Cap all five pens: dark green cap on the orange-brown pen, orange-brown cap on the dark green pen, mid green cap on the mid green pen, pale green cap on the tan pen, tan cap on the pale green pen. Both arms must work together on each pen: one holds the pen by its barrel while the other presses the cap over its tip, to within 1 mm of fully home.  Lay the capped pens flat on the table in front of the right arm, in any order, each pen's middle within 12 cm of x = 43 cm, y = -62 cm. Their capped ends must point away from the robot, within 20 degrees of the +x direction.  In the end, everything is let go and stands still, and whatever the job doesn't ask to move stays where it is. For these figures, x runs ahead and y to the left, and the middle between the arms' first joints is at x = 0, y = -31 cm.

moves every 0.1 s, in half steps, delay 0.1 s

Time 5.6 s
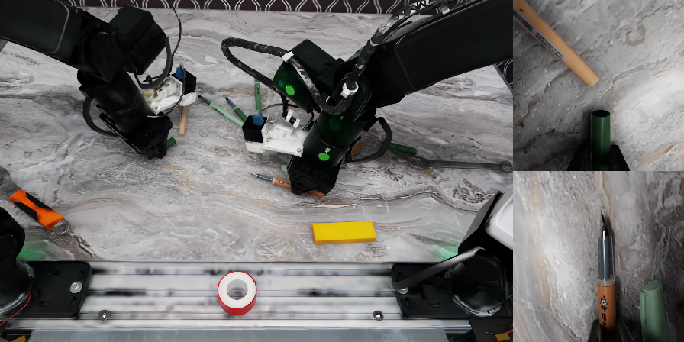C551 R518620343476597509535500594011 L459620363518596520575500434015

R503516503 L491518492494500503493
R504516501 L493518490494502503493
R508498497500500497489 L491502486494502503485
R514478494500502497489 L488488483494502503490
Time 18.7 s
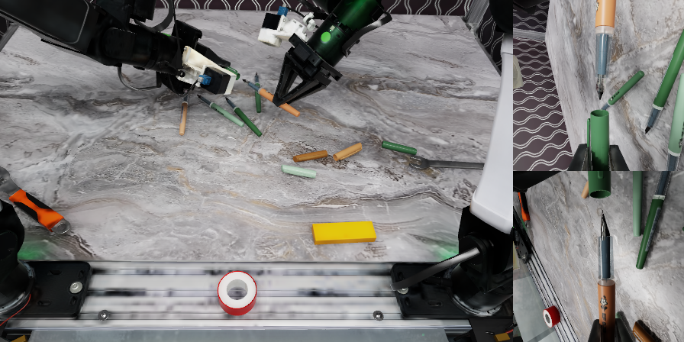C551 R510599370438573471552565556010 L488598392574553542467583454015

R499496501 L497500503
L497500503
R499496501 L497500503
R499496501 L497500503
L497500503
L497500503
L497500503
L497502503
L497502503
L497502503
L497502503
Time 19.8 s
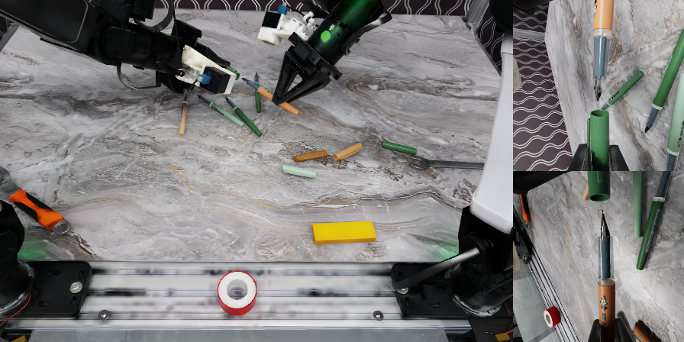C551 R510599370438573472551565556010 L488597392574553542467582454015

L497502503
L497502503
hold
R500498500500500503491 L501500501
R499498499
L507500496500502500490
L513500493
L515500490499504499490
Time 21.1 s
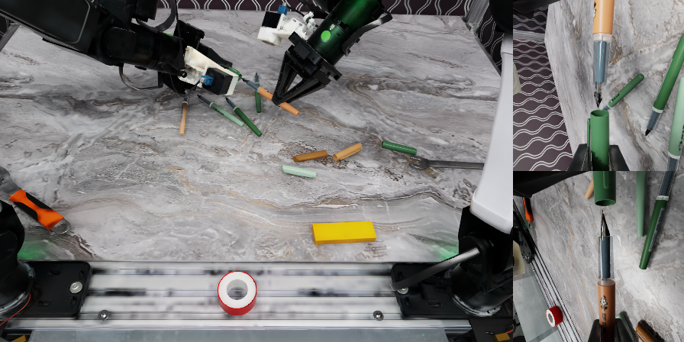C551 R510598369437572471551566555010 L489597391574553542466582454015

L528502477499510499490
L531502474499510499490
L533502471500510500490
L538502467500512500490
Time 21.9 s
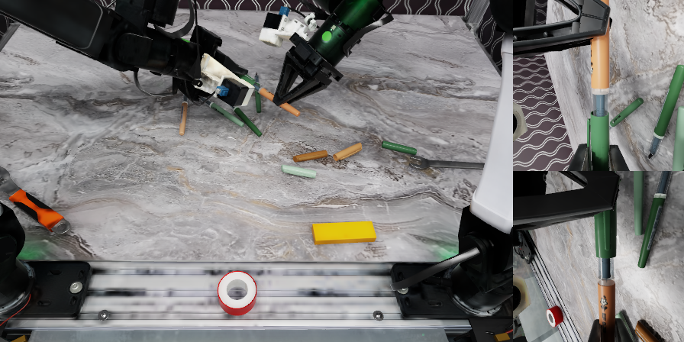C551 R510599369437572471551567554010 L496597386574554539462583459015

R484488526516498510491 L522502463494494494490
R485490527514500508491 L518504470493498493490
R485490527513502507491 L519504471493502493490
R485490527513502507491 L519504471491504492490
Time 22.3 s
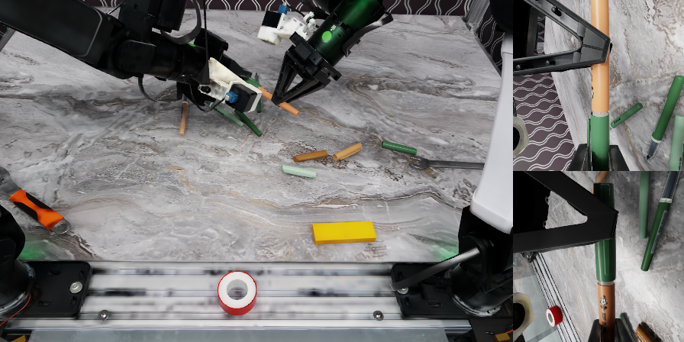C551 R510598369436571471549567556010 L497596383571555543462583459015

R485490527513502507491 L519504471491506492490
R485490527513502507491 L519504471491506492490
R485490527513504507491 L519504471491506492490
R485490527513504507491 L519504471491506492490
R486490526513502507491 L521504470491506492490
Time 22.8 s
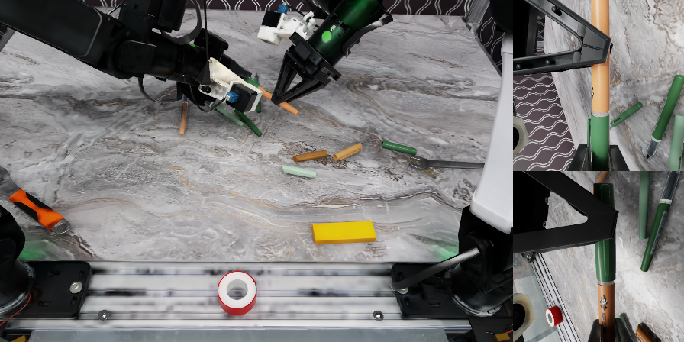C551 R510598370436571471549567556010 L497596384571555544462583459015

R488490524511502505491 L521504470491506492490
R488490524511502505491 L519504471491508492490
R488490524511502505491 L521504470493508493490
R488490524511502505491 L521504470493508493490
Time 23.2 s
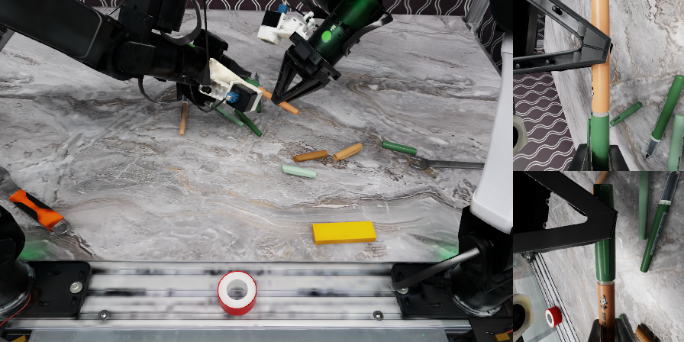C551 R510598370436571471549567556010 L497596384571555545463583458015

R478482537519502512491 L532502453490518490490
R467474549524500518491 L544500434487528488490
R453460569537500528491 L563496405483542486490
R438448588549498536491 L581492378478556482490
R433444593553496540491 L585490368477560481490
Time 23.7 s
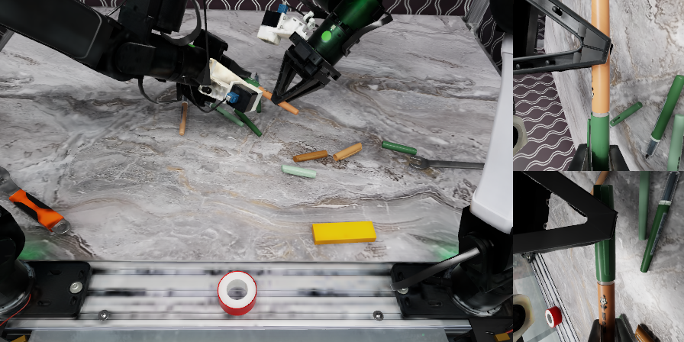C551 R509598370436571471549567556010 L497596384571555545463583458015

R430440599556496543491 L589490361476564479490
R434442595553496540491 L585490368477562481490
R437446589550496537491 L580490377478558482490
R456462563536498526491 L556492413484540488490
R474480539520498514491 L533496451491524492490
R481486529514500511491 L526498464494518494490
R486492520510500507491 L519498477496512496490
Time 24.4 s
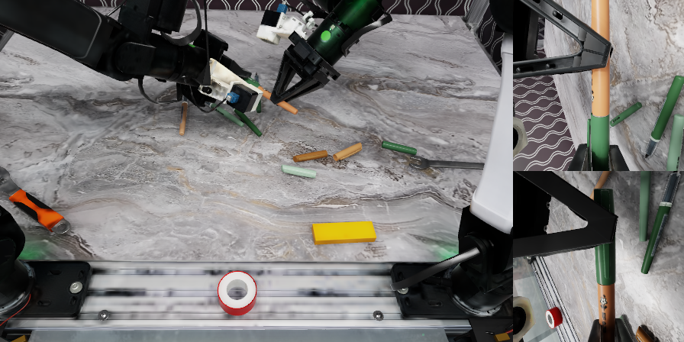C551 R509598370435571471548567556010 L497596383571555545463583458015

R486492520510500507491 L521498476496512496490
R486492520510500507491 L522498474496514496490
R486492520510500507491 L522498474496514496490
R486492520510500507491 L522498474496514496490
R486492520510500507491 L522498474496514496490
R486492520510500507491 L522498474496514496490
R488492519510500507491 L522498474496514496490
R488492519510500507491 L523498473496514496490
R492494511507500504491 L515498481497510497530
R496498504503500503491 L507498493499504499530
R500500500500500500491 L503498497500502500523
R508502483491500495491 L493498507
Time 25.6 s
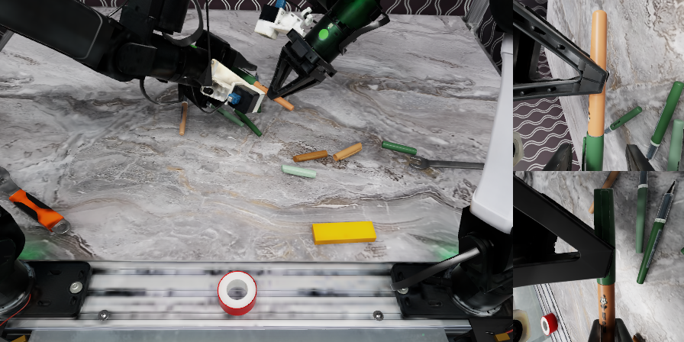C551 R508598373433570475547565560010 L498596382572554544463583458043

R511502477487500493491 L489498506
R512502476487500493491 L487496502
R517504477489500492491 L471480486499498501500
R521504478489502492491 L453468471
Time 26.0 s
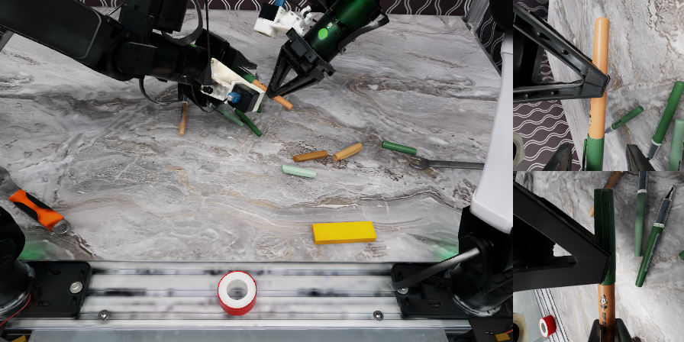C551 R508598373433570476546565560010 L498595382572554544463583458043

R551506488493510485491 L464474457477490500500
R581508497497516480491 L482492447455484501500
R629512510502530469491 L531526447424468502500
R663514524509538459491 L570542453402456503500
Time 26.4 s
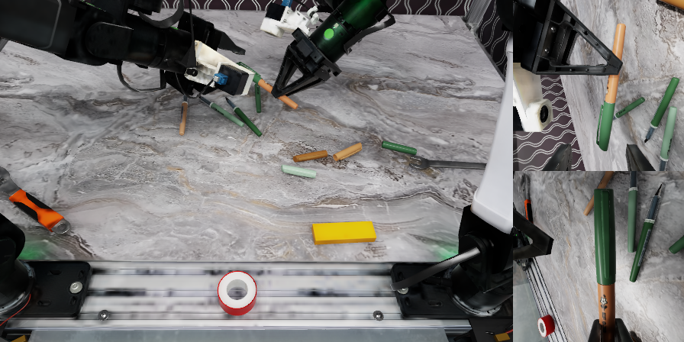C551 R512598375433571480550564559010 L494587377571555544469580450043

R683518529510542452491 L594546460395440508500
R686522529510544449491 L590566467391426515500
R687530524506544448491 L580578466394416526500
R689532520503546445491 L574576463402410533500
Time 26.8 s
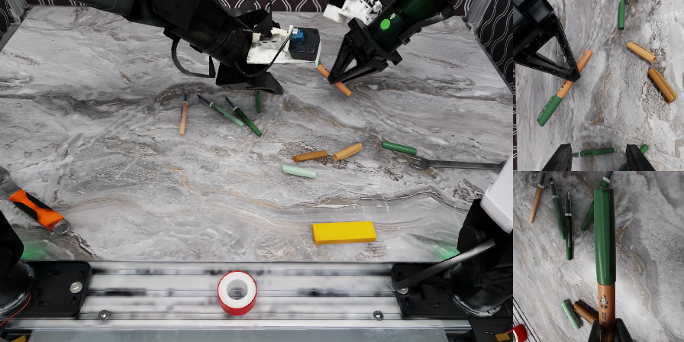C551 R534597383441581500569551551010 L512586372567568530482554418043

R689530520500548445491 L573572465413406539500
R687528519500550445491 L567572462422404544500
R687526519497550445491 L553576465436408547500
R686524520496552446491 L536582468447416549500
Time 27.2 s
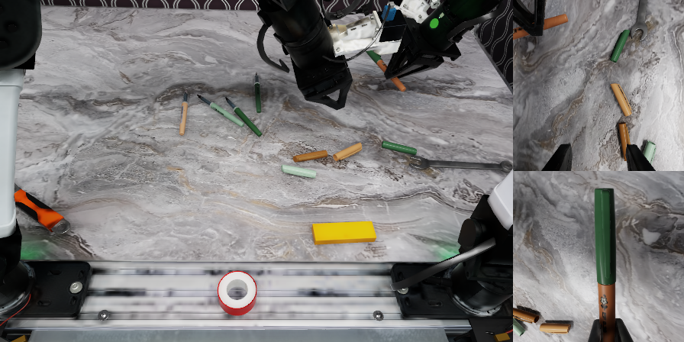C551 R565601392465591521591528531010 L534591367548586518519510402043

R667528519493548452491 L511594477461432546500
R650534522492544456491 L495602485473448543500
R612554516489534465491 L474598492482466536500
R582568510487526473491 L472586498491480530500
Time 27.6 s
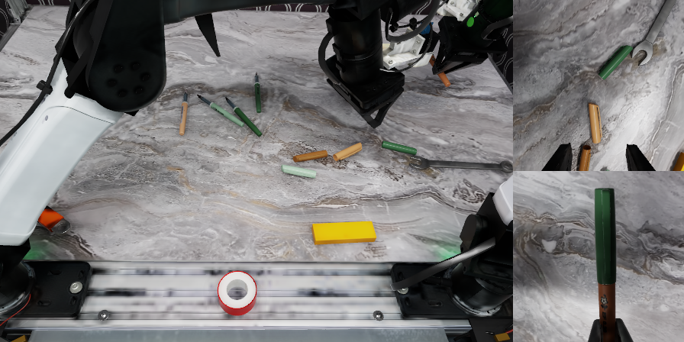C551 R588603398488595530599510509010 L544599363533594513547496412043

R554562502485516480491 L472566501495490523500
R538556495487512485491 L477552503499496518500
R529542487487508488491 L479548502499500518500
R525532480487508490491 L479548502499500518500
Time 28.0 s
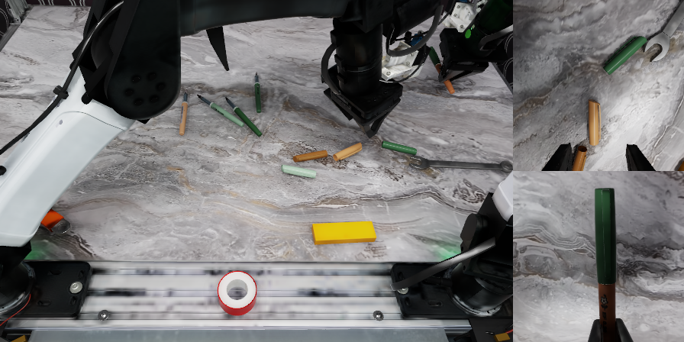C551 R593609402496595531600504503010 L543603363528595513553495415043

R522530474486506492491 L480548500499502518500
R519530468483506492491 L480546500500502517500
R519532466481506493491 L482542502500502517500
R518532464481506493491 L482542502499502516500
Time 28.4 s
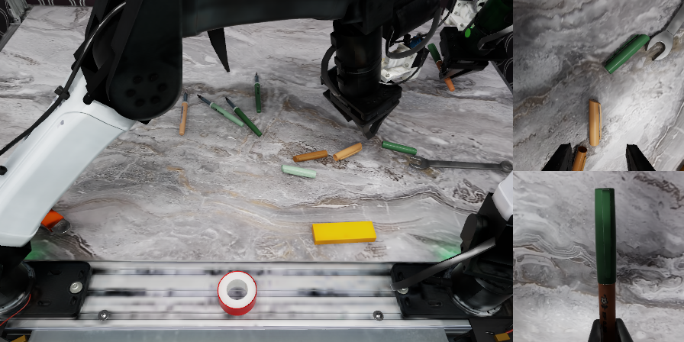C551 R594609403497594533600503503010 L543604363527595512554496416043

R518532464481506493491 L482542502499502516500
R518532464481506493491 L482542502499502516500
R518532464480506492491 L480542500499502516500
R518532464479506493491 L482542502499502516500
R515530464480506495491 L483538500500502514500
R512526467483506495491 L483532500500502514500
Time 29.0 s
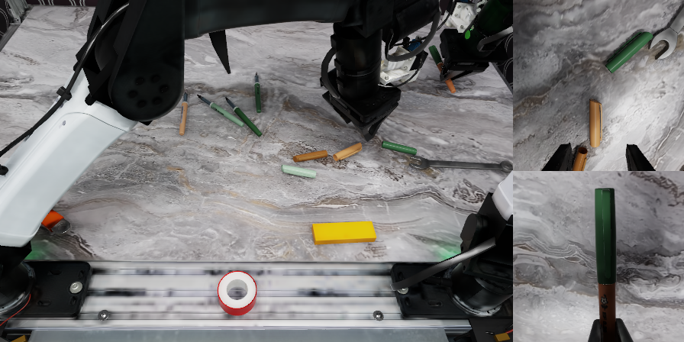C551 R595610403498595532600501502010 L543605363526596512554496416043

R511520469484504496491 L483528500500502511500
R509520470484504496491 L483528500500502511500
R509520470486504497491 L484528499500504511500
R509520470486504497491 L484528499500504511500
R509520470486504497491 L484530499500504511500
R509520470486504497491 L486528500500502511500
R508520472486504497491 L486528500500502511500
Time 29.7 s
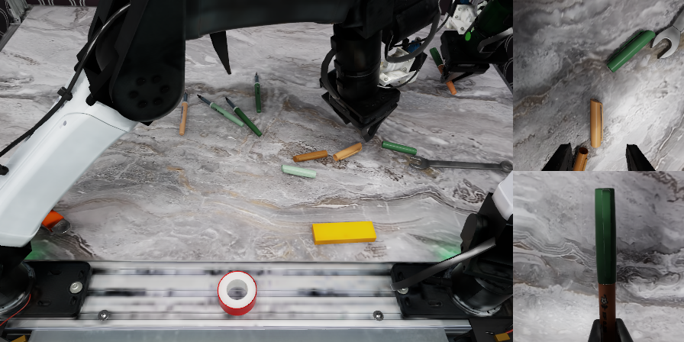C551 R595611402498595531600501502010 L543606363526596512554496416043

R507518473486504497491 L486528500500502511500
R505516477487502496491 L486528500500504511500
R505516477489502497491 L484528499500504511500
R504514479489502497491 L484526499500502511500
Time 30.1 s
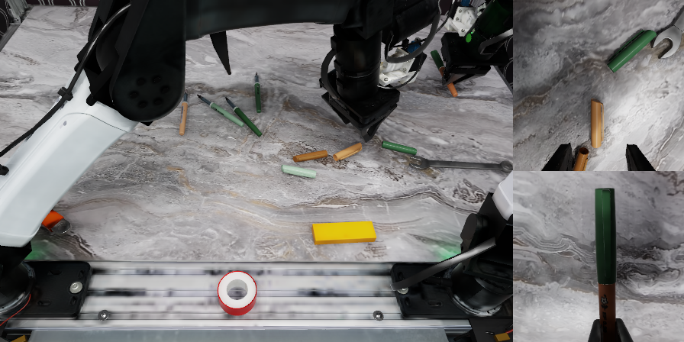C551 R596611402499596530600501501010 L542606363525596513554497416043

R504516479489502497491 L484526499500502511500
R504514479489502497491 L486526497499502510500
R504514479489502497491 L486526497499504510500
R504514479489502497491 L486526497499504510500
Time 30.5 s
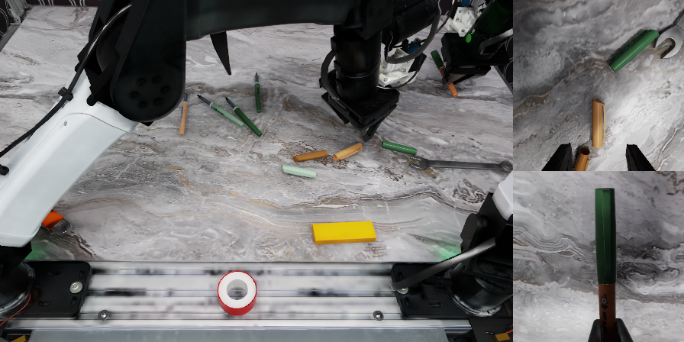C551 R596611402499596530600501501010 L542606364525596513554497416043

R505520480489502497491 L486532495499504510500
R505526480489502497491 L484540493499504510500
R507540481490502499491 L491560497499504510500
R507548484493502499491 L503570503499504507500
R510548490 L511572508501504504500
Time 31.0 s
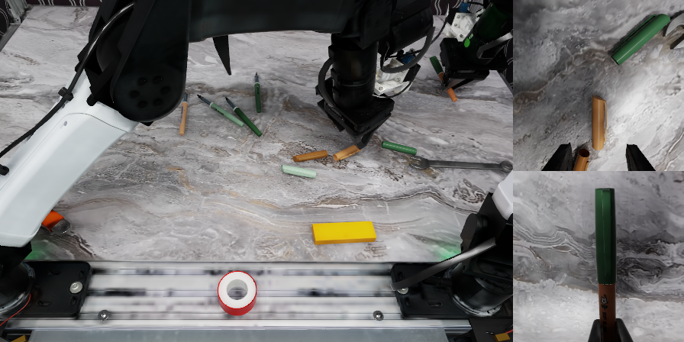C551 R596613400499596527600500501010 L541609363522597512554498416043

R510542496 L511580508501504504500
R510532501 L506572506500504506500
R509526503 L503560503500504506500
R507518498499500499518 L499550501501504504495
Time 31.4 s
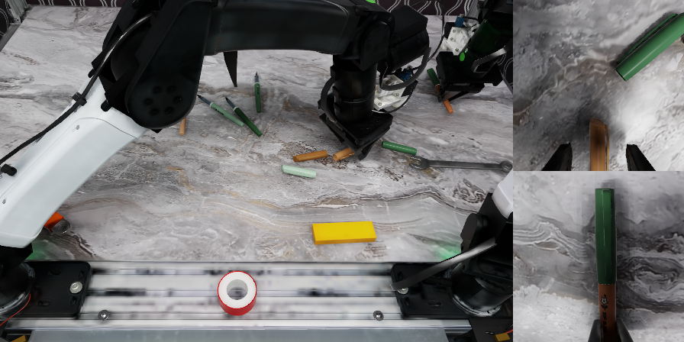C551 R596620399499597526600501500010 L543618364522597512554498416043

R506516494496500499518 L497546500501504504495
R503514491494500497514 L496546499501504504494
R504512490494500497500 L493550496500504506500
R504498490493500499500 L487556493497504509474
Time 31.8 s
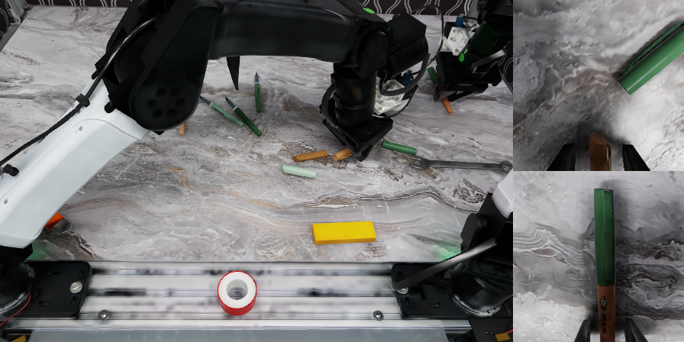C551 R597620400500596527600500500026 L545620365524596514554498416037

R504482490493500499500 L484560490496504510475
R504440490493500499500 L480560486495506511486
R504400493 L477562483492506514500
R506382497 L477562483492506514494
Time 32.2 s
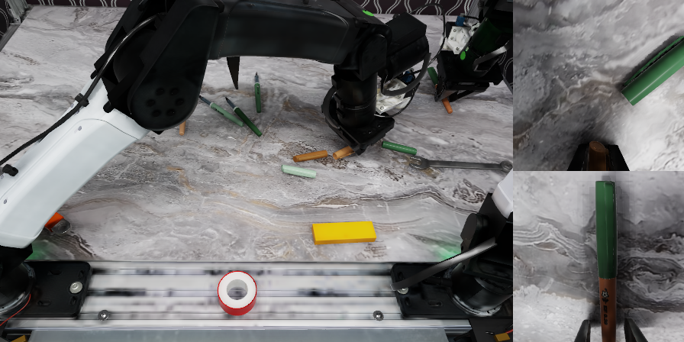C551 R596618399499597524600501500026 L546620367526595516555500416015

R504380493 L477564483492506514494
R503412486 L476554482492506514485
R501444482 L473544482492506514490
R500468480 L467504477492506514490
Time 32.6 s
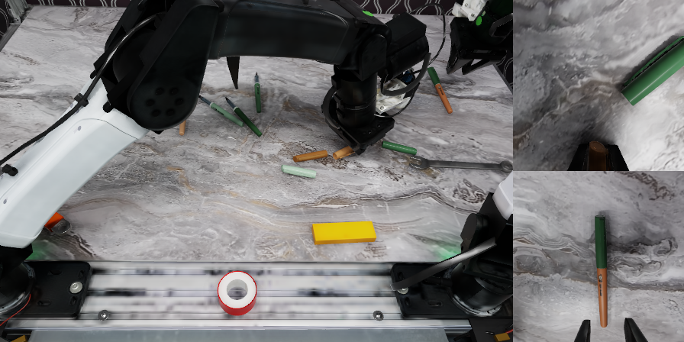C551 R597604401499597526600501500026 L546620367526595517555500416015

R498474484 L460464473492506514490
R477472489501494496500 L451420470492504514490
R456470491504488496500 L448376470492504511490
R409470482504478496500 L443358487499490499490
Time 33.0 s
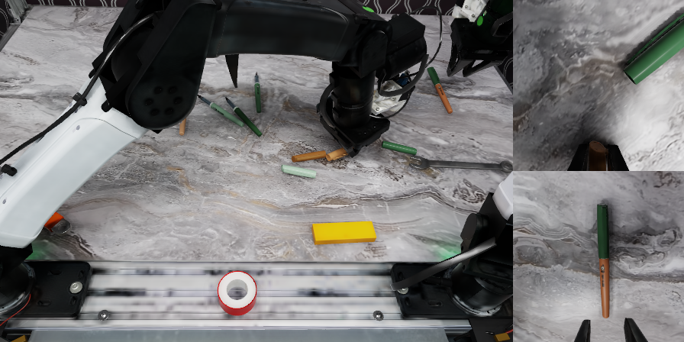C551 R597604399498597523600502500026 L543620365521597514555500416015

R368472476504468496500 L432358504501476487490
R341474472503462497500 L393400528505448477490
R337476474506462497500 L371444554505424469490
R341478475506464497500 L360478579508406460490
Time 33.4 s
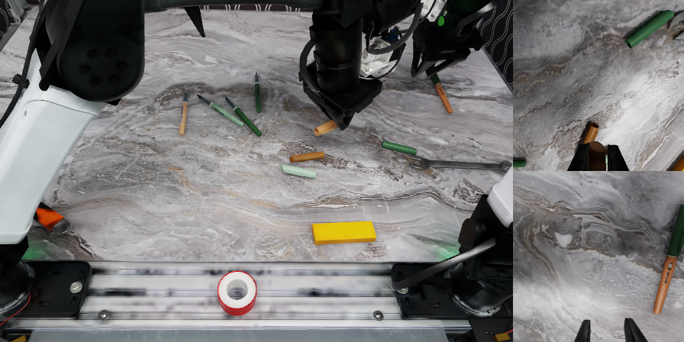C551 R574602396494597522598501519026 L530601363522596516565497424015

R344480472504466499500 L373482600515396450490
R344480475504466499500 L383476604521394443490
R344480475504466499500 L386468604526392439490
R341478478507466498500 L385462606528394436490
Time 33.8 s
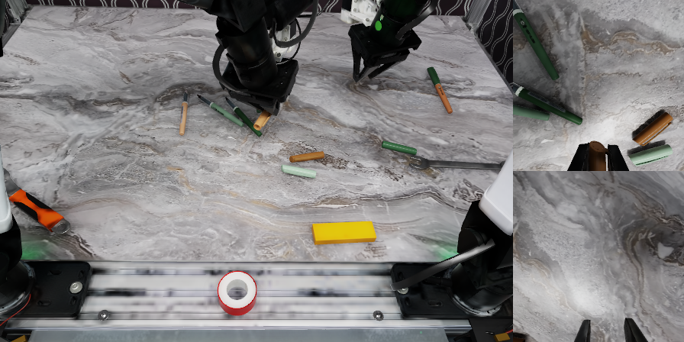C551 R547602392489597520591501541026 L504604373525592530593486466015

R340480482504466499500 L381462607528394436490
R341490481503468497500 L376466606530396434490
R344496478499468496500 L371466603531398433490
R351498476499468496500 L368466600533402431490
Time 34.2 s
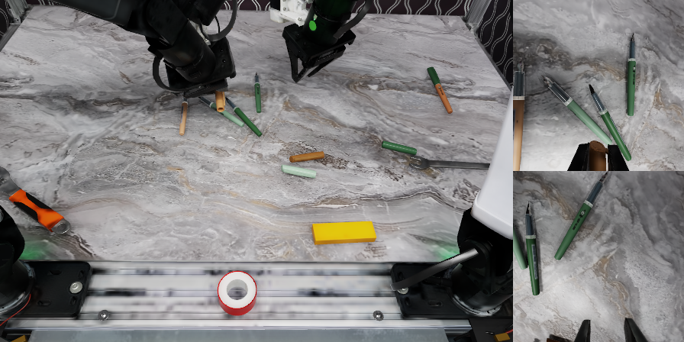C551 R518600388483596520580501561026 L482604385525582552591462516015

R358498477499468496500 L366464602535404431490
R386510482500474494500 L366460602540408430490
R411524486500480494500 L363460599542410430490
R449536495500488494500 L370458592545418433490
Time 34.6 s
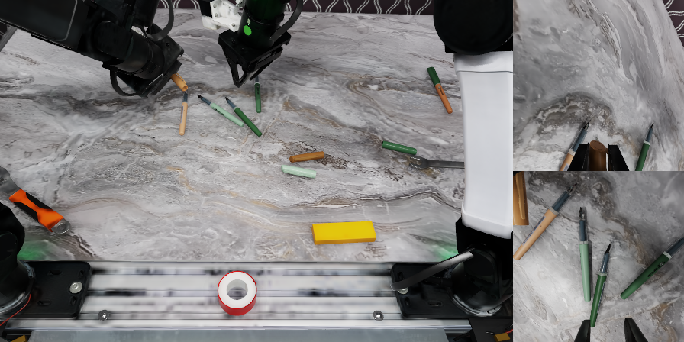C551 R494601386479596517567501574026 L459605398515569571558436550015

R472540503500494494500 L379460586547424437490
R485530507 L407470568540442450490
R487516510 L426478551532456461490
R489504509 L457478533525472474490
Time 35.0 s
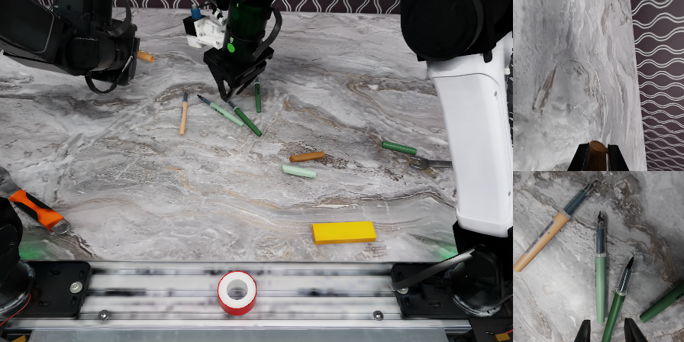C551 R490607385481597514565502576026 L442603409504555583520418553015

R492500506 L475480520520484485490
R494500503 L486486512514492494490
R494500503 L487494504510494498490
R496502501 L487500502506496500490
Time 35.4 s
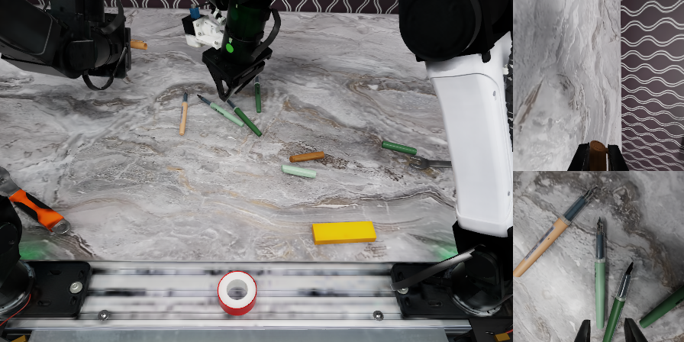C551 R490608386480597515565502576026 L438600413501547588505412547015

R496502501 L487502502504496501490
R496502501 L487504502
R496502501 L487504502
R496502501 L487502502503496503490
R496502501 L487502502503496503490
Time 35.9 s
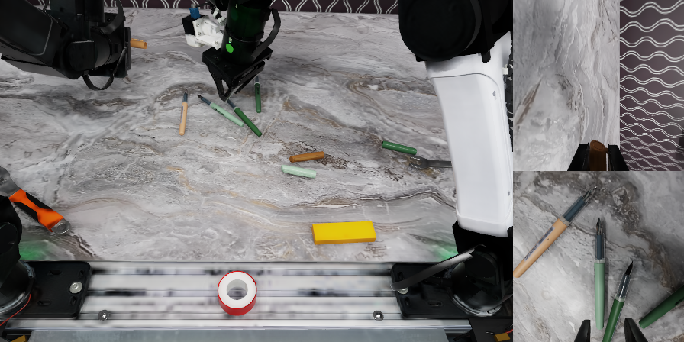C551 R490608386480597515565501576026 L438600413501547588504412547015

R494500500 L487502502503496503490
R494498500 L487502502504496504490
R494498500 L487502502504496504490
R494498500 L487502502504496504490
R494498500 L489500500
R494498500 L489500500
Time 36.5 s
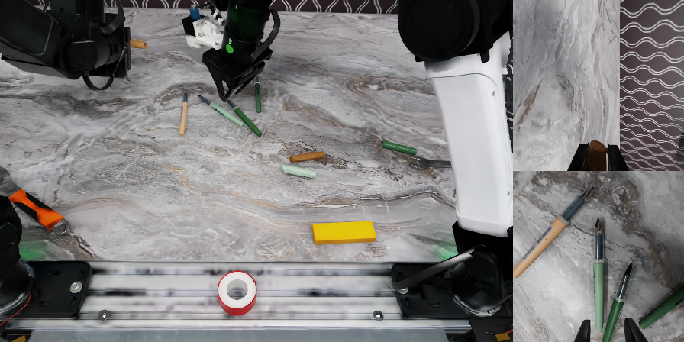C551 R490608386481597515565501576026 L438600413500547588504412547015

R494498500 L492502500
R494498500 L492502500
L492502500
L492502500
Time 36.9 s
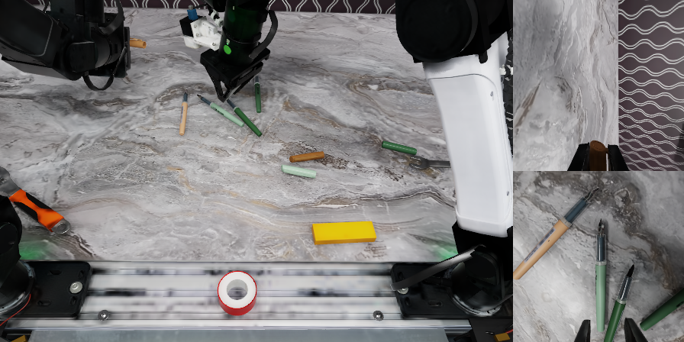C551 R489608386481597516565500576026 L438600413499546589504411546015

L492502500
L493502499
L493504499
L493504499
L493502499
L493504499
L493502499
R501508501 L493502499
R500516503 L493504499
R496536507 L493502499
R490552513 L493502499
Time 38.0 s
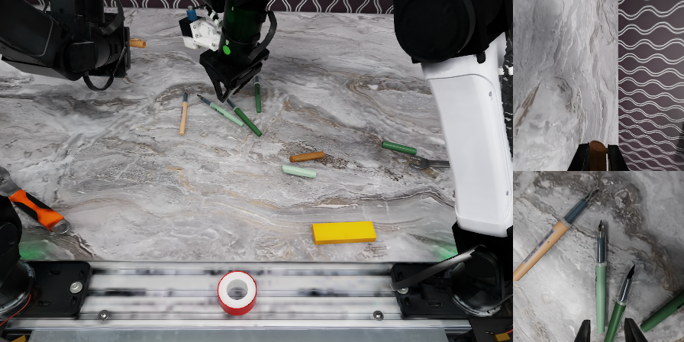C551 R489609386481597516565500576026 L438600413499546589504411546015

R489558514 L493504499
R490558513 L493504499
R495546509 L493502499
R499538504 L493504499
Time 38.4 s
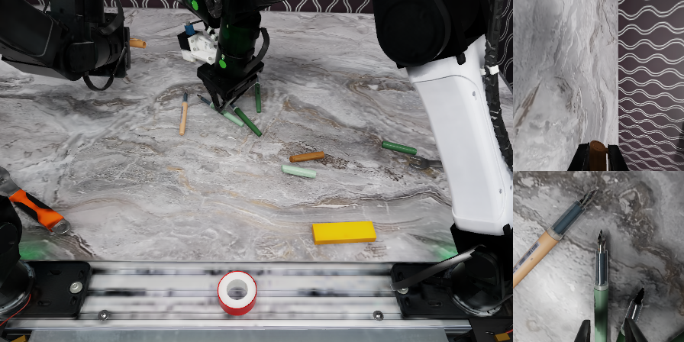C551 R487616388482597515565500576026 L438600413499546589504411546015

R501534501 L493502499
R504534501 L493502499
R506536500500500500483 L492502500
R506536497500500500483 L493502499
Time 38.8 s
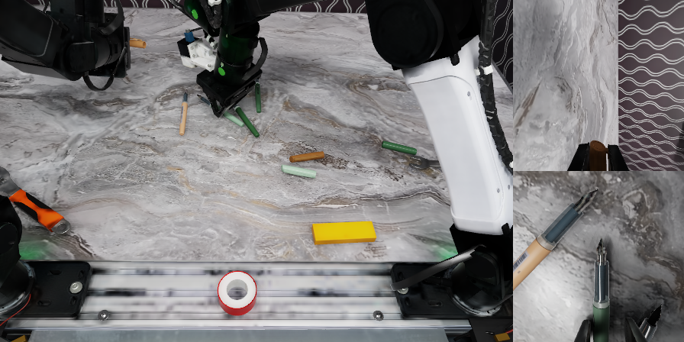C551 R486620389481597517565500576023 L438600413499546589504411546015

R510536496499500499490 L493502499
R513538493 L493504499
R515538490494502494500 L493502499
R517540488494502494500 L493504499
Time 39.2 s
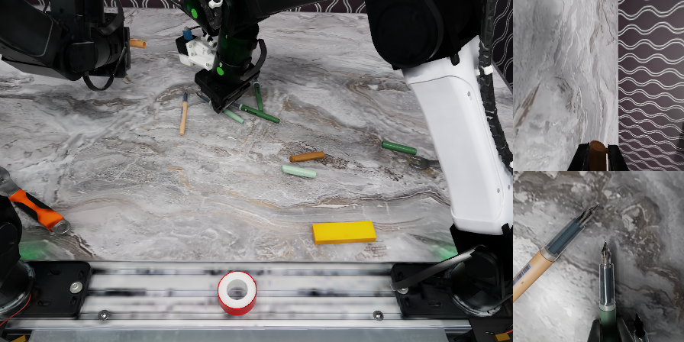C551 R485620390478596519565500576011 L438600413499546589504411546015

R518536487493500493489 L493502499
R518534487493502493489 L493502499
R524504481493502493490 L496502499
R529474475493502493490 L499504496501502501490
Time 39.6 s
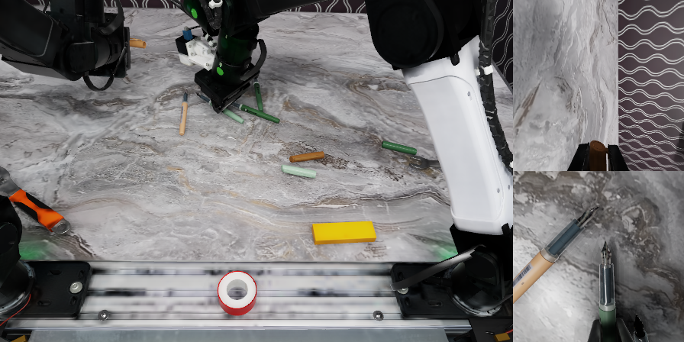C551 R485620390478596519564500576010 L438600413499546589504411546015

R536428468493502493490 L528504485501510501490
R543382461494502494490 L557502475501516501490
R546362461489500503490 L602498460503530503490
R545354465485500513490 L638490449504538501490
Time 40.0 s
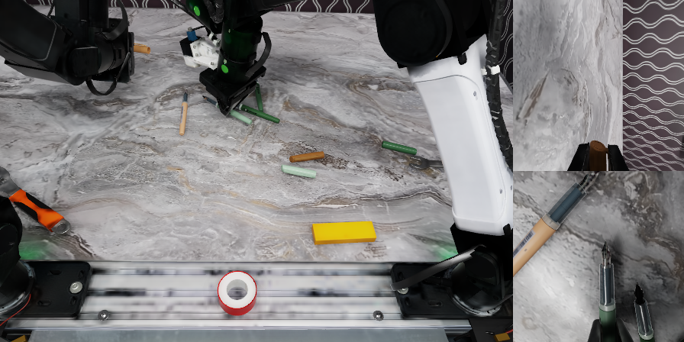C551 R489615386483598514565500576010 L442602411503548588506412548015

R564394453461500529490 L653482442507542501490
R585442440439502541490 L654474440510542498490
R596476432426504554490 L640472446510538498490
R589490422425506564490 L628474451508536497490
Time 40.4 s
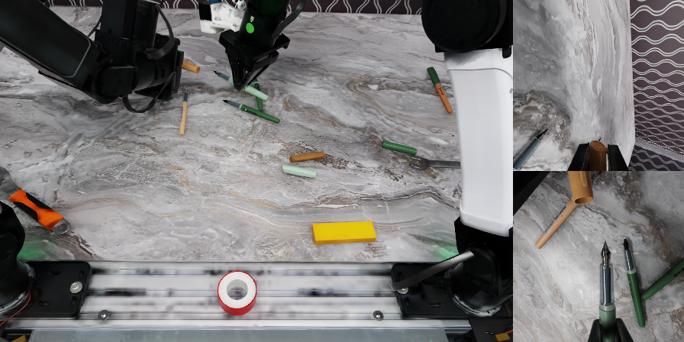C551 R498602382471596499565521573010 L468604401524549584518413546015

R554482424442504563490 L597476466508526497490
R524468437460502562490 L576474479508520497490
R498456456478500549490 L545476496508512497490
R488454469491498536490 L526478505507506498490
